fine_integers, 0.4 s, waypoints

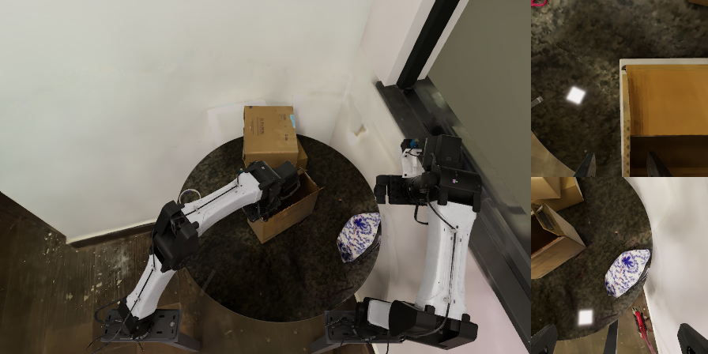R 273 -352 426, 45 2 -89, 0 -100 -2, 95. L 309 -7 223, 15 11 -98, 54 -84 -1, 41. Camera -116 -15 1114, 53 -2 -85, 0 -100 2
27265,-35241,42613,-30334,85,-7288,9460,30859,-722,22305,-29450,-8657,-2694,4070

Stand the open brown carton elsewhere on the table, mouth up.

27265,-35239,42614,-30334,84,-7288,9460,32129,-315,18914,-29523,-8549,-2806,4045
